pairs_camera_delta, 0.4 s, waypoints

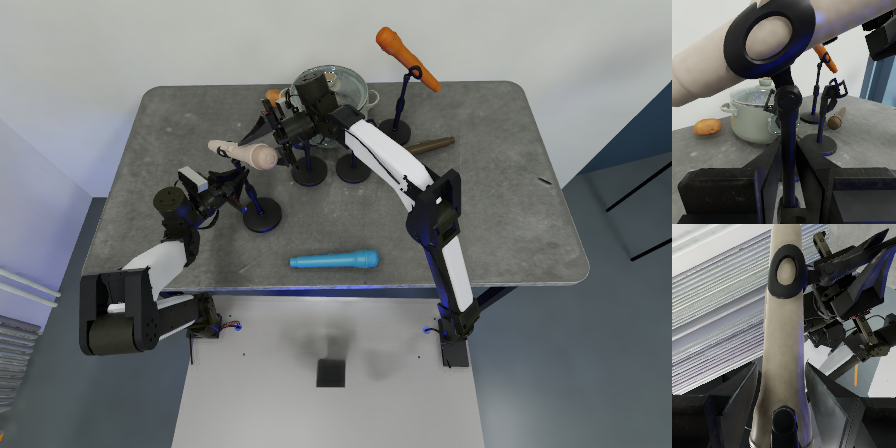R -180 -145 711, -89 45 -8, 31 72 62, 41. L -222 -126 837, 63 -67 39, 78 54 -32, 10. Camera 888, -1 -47 -88

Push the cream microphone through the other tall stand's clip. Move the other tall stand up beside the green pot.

R: position x=+11 y=-6 z=+1 rotation rx=+0.2 ry=+0.4 rz=+0.1 grip=+24 | L: position x=+3 y=+2 z=-1 rotation rx=-0.3 ry=+0.7 rz=+0.7 grip=-10
